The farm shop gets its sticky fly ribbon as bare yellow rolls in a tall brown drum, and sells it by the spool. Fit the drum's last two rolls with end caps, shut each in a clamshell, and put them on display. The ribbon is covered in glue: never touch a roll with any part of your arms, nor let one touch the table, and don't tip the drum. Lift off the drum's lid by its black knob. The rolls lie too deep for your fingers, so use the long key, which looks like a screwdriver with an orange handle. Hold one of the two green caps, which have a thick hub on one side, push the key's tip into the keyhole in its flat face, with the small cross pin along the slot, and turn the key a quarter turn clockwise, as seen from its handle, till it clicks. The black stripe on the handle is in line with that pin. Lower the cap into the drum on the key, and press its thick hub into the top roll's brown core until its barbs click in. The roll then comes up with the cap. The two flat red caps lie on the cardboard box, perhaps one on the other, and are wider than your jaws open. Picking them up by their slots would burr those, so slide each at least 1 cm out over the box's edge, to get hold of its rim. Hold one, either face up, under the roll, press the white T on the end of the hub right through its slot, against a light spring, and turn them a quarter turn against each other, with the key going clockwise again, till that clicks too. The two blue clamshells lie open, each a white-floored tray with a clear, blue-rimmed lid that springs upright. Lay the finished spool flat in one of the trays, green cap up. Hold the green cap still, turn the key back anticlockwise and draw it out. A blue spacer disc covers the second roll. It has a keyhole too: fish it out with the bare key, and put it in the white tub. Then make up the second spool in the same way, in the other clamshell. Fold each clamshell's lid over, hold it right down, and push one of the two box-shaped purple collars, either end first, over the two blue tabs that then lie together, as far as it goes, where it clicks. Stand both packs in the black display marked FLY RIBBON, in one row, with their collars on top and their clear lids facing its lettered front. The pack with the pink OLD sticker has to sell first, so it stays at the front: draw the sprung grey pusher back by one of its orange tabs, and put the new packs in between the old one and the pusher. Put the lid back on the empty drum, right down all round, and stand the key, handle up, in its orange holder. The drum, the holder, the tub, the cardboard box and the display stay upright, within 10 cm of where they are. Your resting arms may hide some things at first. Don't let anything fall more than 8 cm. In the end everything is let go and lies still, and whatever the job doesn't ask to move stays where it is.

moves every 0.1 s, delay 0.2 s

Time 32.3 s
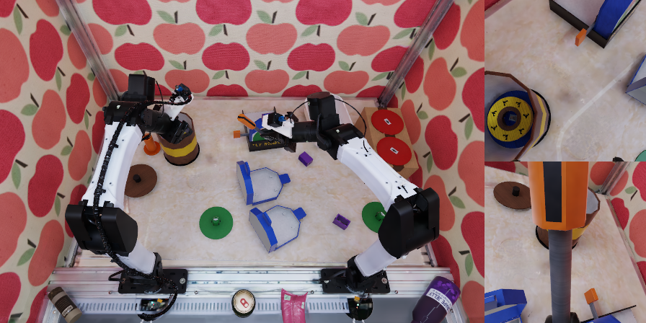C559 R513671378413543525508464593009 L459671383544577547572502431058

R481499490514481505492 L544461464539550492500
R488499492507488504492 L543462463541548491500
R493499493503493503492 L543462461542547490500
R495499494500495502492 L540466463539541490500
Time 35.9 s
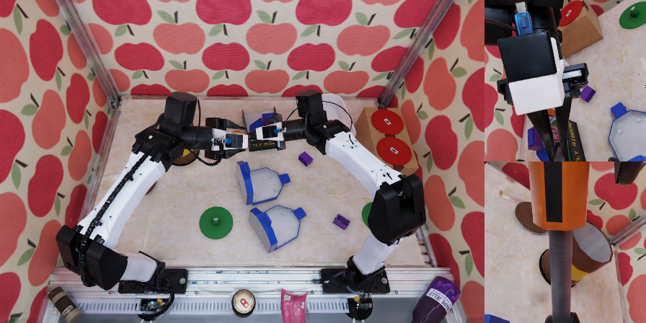C559 R505671375406534507486445582009 L502655361587542526495560420053

L502502511500496501500
L500502512500495501500
L500501512501495501500
L500501512501495501500
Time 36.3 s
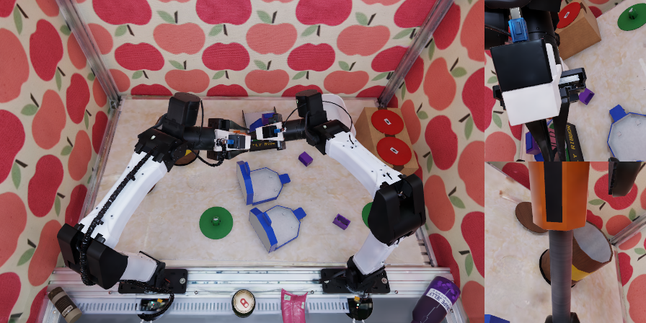C559 R505671375406534507486445582009 L503655361587542525494560420053

L500501512501495502500
L500501510500496501500
L500500507
L500496504
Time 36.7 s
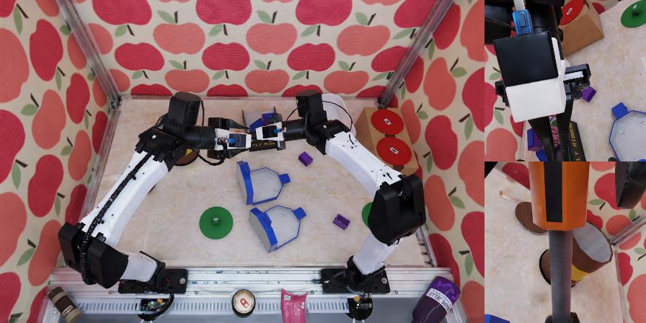C559 R505671375406534507486445582009 L503656362586543527496560420053

L500494502
L500494500
L500496500
hold
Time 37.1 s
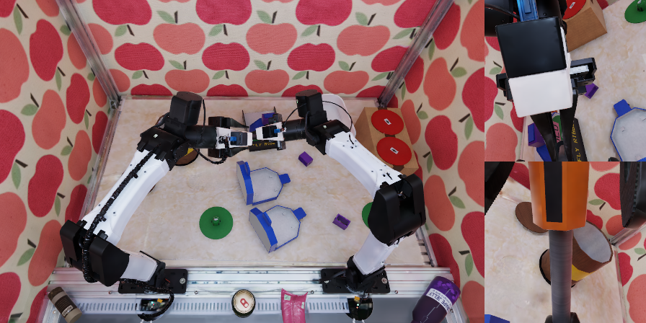C559 R505671375406534507486445582009 L503656364585544529497560420053

hold
hold
L500500499500501500460
L500500499500501500460
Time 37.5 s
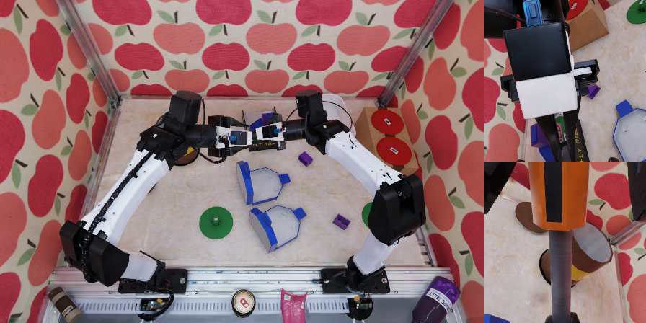C559 R505671375406534507486445582009 L503656364585543530497560420053

L500500499500501500466
L500500499500500500481
L500500499500501500481
L500500499500501500481
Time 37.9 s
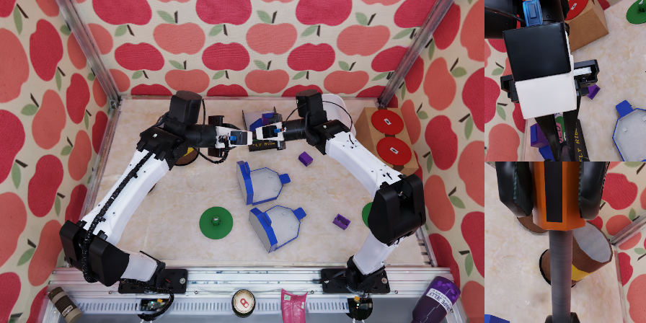C559 R505671375406534507486445582009 L503656364585543530497560420020

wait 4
R500500501501500500540
R500501501501500500540
R500500501501500500540
R500500500501500500520
R500500501501500500513
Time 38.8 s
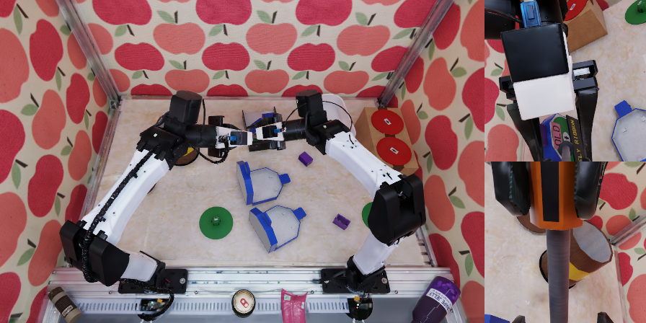C559 R505671375406534507486445582049 L503656364585543529497560420019

hold
hold
hold
hold
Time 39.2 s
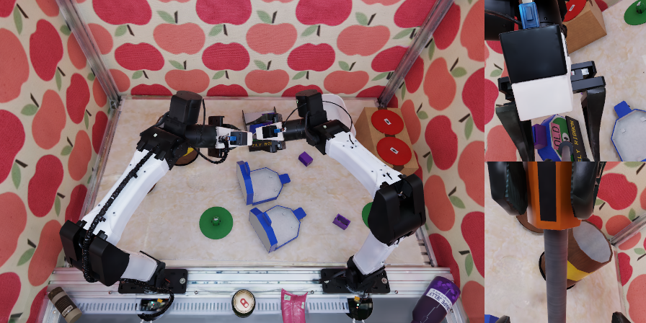C559 R505671375406534508487445582065 L504656363585543529497560420019

R500501499
R500502498499499500500 L500500499
R507500496 L496501499501501500490
R513498495 L492503499501502500490
R518496494 L480506501498501500490
R523493493 L469510504495499499490
R518491492 L463510512483491496490
R510490490498498501500 L464508516472485492490
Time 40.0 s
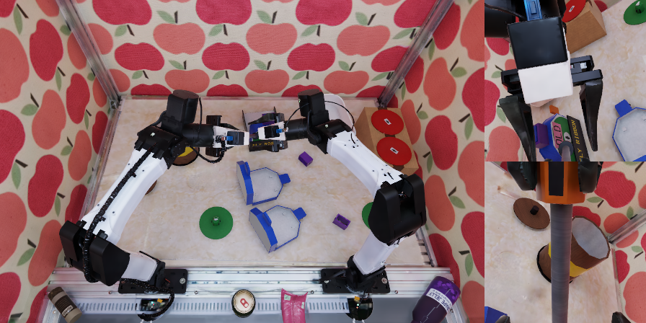C559 R507671377407535509487444581065 L501656365586543528496560420019

R504491490 L469504522461478488490
R503492490498499501500 L473499528455473485490
R500496487496499498500 L474496530452471482490
R498500483493500496500 L474495530451470480490
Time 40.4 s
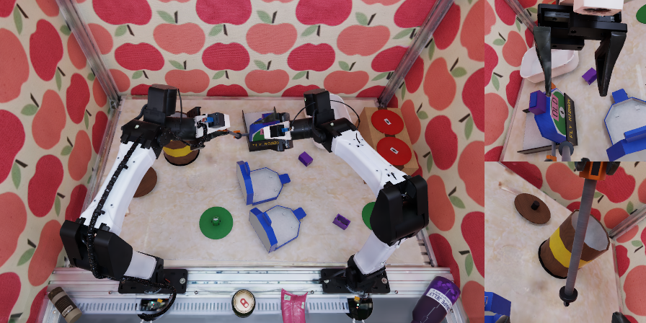C559 R510672377407536509487444582065 L489656372583544533515541410019

R492511473489500490500 L473496530451469479490
R486518465486500484500 L474496530452469479490
R478524454484499477500 L476497526457472480490
R476528449483500472500 L478498523462475481490
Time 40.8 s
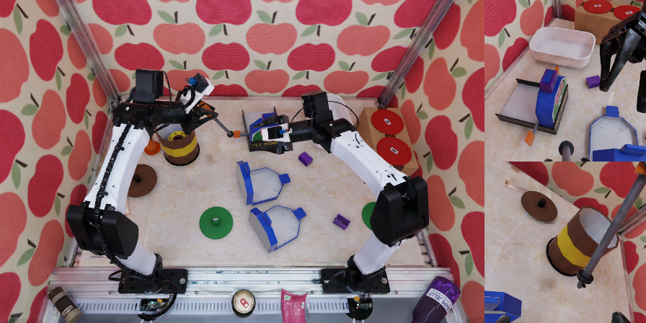C559 R509674374409541507484449585065 L481653385580545540546497411019

R476533447485499468500 L484500516471481486490
R478542447486500465500 L488500511479487489490
R482552453488499462500 L494501505487493494490
R486559458490498460500 L496502502493496497490
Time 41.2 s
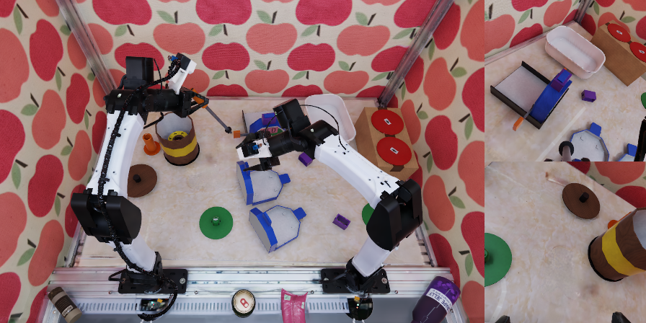C559 R497679358420561498469462587065 L475651393577546544562463430019

R491564466493496459500 L497503500495498498490
R496566470496495459500 L497504499496498499490
R501562475498494463500 L497504499497499499490
R504557478499494467500 L497504499497499499490
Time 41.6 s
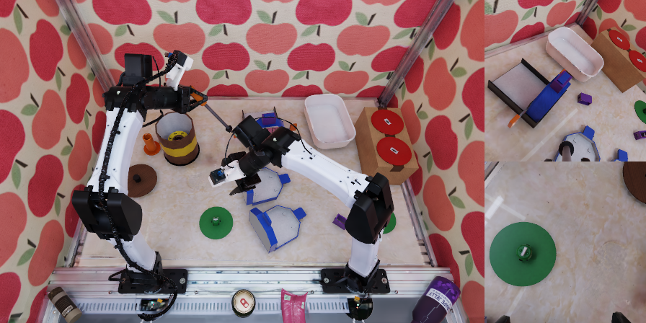C559 R487693345445583489452480586065 L474651394577546544563457435019

R505541484499495475500 L498503499
R504529488499496482500 L499503499
R507516491498498488500 L500503499
R510509493498499492500 L500502499
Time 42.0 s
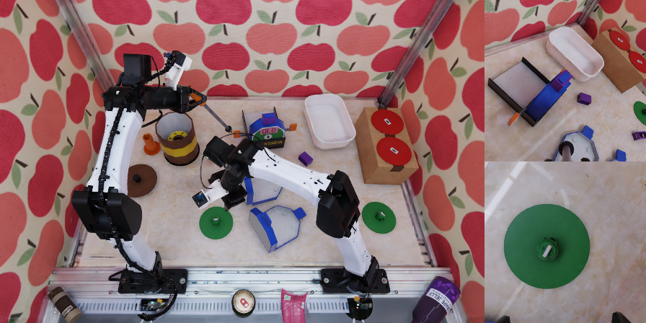C559 R483709340470594487443493582065 L473651394577546545563456437019

R511507493497500493500 L500502500
R510506493497500494500 L500502500
R510506493497500494500 L500502500
R510506493497500494500 L500502500
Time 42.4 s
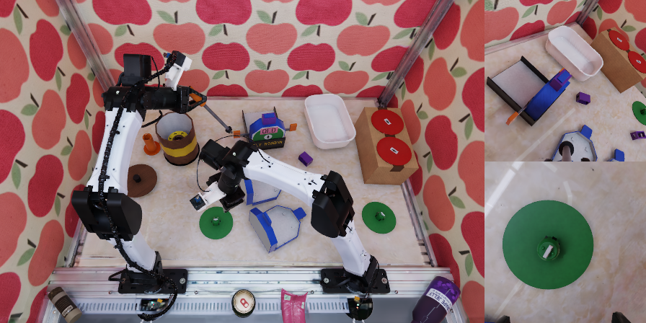C559 R482711340474596487442494581065 L473651394577546544563455437019

R509506493497500495500 L500502500
R506505494497500496500 L500502500
R503504496498500497500 L500502500
R502504497
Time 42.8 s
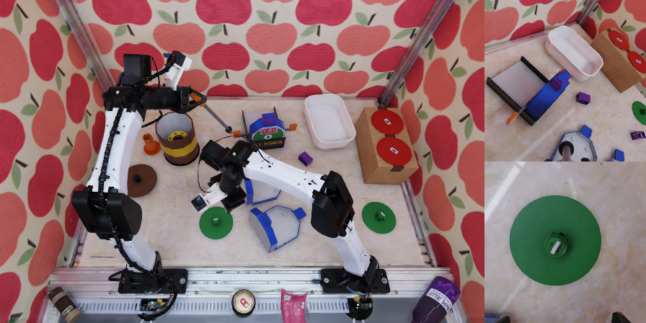C559 R484711339477596486442497581065 L474651394577546544563455437019

R500502499
hold
R498499501
R499499501
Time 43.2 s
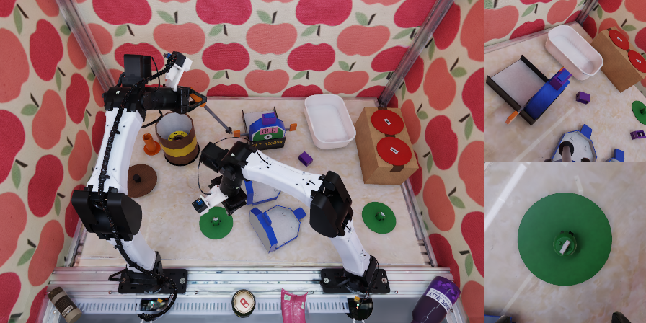C559 R485712338479597484441500581065 L473651394577546544563455437019

R499499501
R499499501
R499499501
R499499501
R499499501
R499499501
R499499501
R499499501
R499499501
R499499501
hold
R499502501501505498500
R499505501501511495500
R496513498502521490500
R494521495502529486500
R489532492504537483500
R486537491506543482500
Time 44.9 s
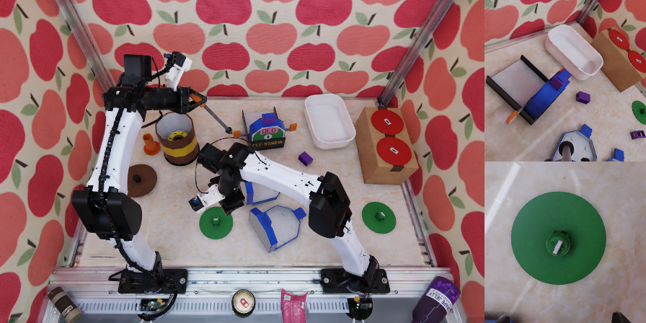C559 R484713338481598489451501587065 L473651394577546544563455437019

R488537493506536486500
R491535495506528490500
R498531499504517494500
R499529503502509498500
